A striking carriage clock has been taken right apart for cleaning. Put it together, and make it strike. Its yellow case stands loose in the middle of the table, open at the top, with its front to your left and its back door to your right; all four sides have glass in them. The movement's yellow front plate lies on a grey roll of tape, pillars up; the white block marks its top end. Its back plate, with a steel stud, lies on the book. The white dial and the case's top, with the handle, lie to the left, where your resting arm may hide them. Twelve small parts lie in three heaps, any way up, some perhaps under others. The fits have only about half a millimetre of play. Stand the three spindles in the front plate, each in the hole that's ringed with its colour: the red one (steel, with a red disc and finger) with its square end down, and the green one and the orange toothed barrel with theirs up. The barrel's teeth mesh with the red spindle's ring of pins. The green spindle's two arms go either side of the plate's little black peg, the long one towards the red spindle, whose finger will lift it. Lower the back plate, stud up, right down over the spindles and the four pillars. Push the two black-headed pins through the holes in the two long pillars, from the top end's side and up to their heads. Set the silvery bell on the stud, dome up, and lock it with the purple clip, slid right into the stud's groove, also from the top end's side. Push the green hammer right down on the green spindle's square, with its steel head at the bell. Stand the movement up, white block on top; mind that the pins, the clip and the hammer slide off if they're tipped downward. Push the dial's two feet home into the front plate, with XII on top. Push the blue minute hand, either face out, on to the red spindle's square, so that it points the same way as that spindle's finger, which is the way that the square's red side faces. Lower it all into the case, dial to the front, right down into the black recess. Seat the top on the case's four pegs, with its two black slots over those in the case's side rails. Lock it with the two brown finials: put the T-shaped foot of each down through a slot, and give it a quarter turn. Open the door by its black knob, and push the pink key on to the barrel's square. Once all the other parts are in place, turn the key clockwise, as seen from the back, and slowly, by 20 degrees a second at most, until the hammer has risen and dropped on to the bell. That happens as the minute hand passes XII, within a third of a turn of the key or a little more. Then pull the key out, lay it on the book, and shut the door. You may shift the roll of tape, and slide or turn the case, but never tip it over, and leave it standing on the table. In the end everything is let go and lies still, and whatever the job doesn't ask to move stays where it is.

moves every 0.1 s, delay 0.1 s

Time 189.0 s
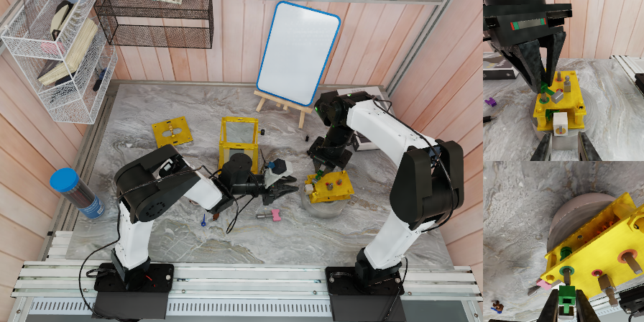C557 R564681356493599488582499443013 L545679346598516510510501401023

R500495497
R499495498
R499498499
hold
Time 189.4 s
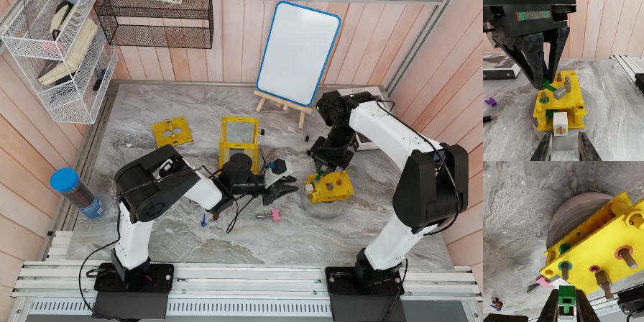C557 R564680356492599490583500444013 L545679346598516510510501401023

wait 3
R498501500500498500490
R497501499500496500490
R498502500500492500490
R499503501500489500490
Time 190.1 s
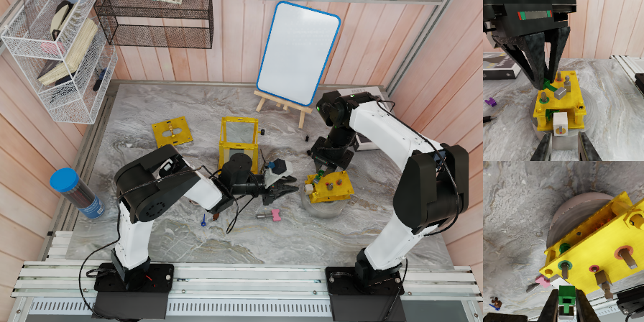C557 R564680355492599490584501446013 L545679346598516510510501401023

R499505501499490500490
R499507501499492500490
R499508501499495499490
R499508500499497499490
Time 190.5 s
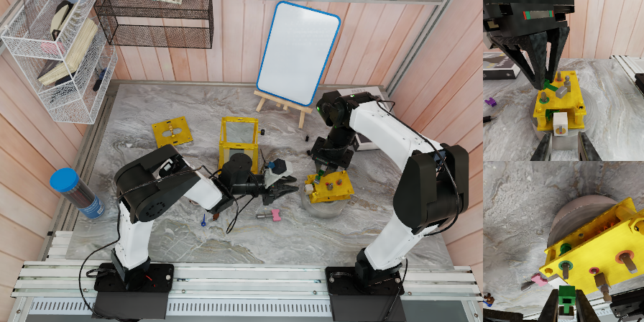C557 R564680356492599490588502452013 L545679346598516510510501401023

R499507500
R499506500
R498505500
R499505500
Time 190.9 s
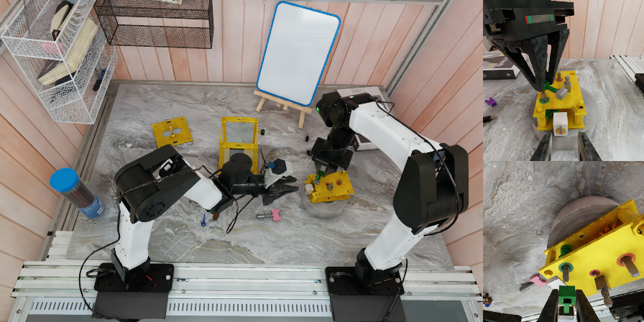C557 R564681356492599490589502454013 L545679346598516510510501401023

R499505500
R499505500
R499503500
hold
hold
